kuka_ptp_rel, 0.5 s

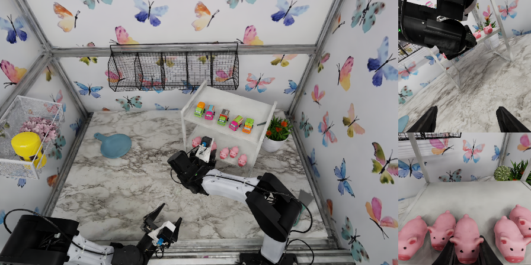R joints 51 101 64 -11 70 47, 367 -113 184, 86 -44 -26, -46 -89 0, 24. L joints -95 85 8 75 -61 27, 130 33 158, 84 -55 -2, -49 -73 -49, 70. Camera -122 -61 893, 63 -1 -77, -1 -100 0

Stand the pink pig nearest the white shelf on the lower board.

R: PTP_REL {A1 0.00, A2 -0.02, A3 -0.20, A4 0.26, A5 0.06, A6 -0.06}
R: GRIP(36.2)
L: PTP_REL {A1 0.00, A2 0.26, A3 0.00, A4 -0.28, A5 0.00, A6 -0.01}
L: GRIP(70.3)
